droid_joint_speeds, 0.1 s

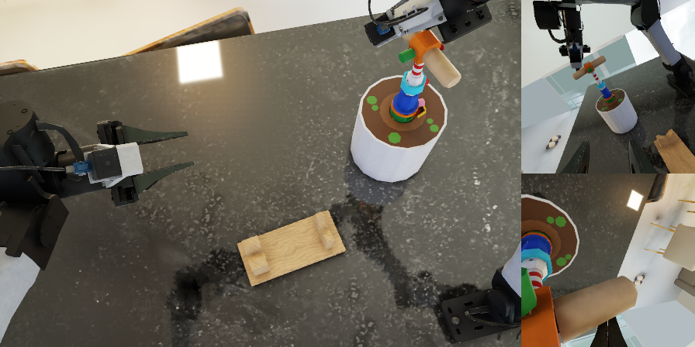R joints 10 107 134 -89 1 -93, 397 -279 331, 46 6 -89, 86 22 46, 2. L joints -19 78 65 -4 71 43, 272 87 350, -1 -99 -10, -90 5 -44, 35. Camera 5 8 844, 39 -2 -92, -24 -97 -8

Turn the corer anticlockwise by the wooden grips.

[0.06, -0.02, -0.04, 0.04, 0.02, 0.05, 0.98, 0.00, 0.00, 0.00, 0.00, 0.00, 0.00, 0.61]
